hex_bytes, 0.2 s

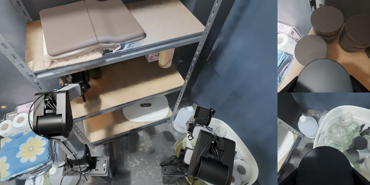R 337 844 342, 41 83 39, 69 -1 -72, 78. L -361 761 544, -48 71 52, 74 1 67, 78. Camera 1195, 0 83 56, 100 0 0

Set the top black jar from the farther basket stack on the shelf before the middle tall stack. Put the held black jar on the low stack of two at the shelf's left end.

8008008008008008004DE81180481080480D7F74C6
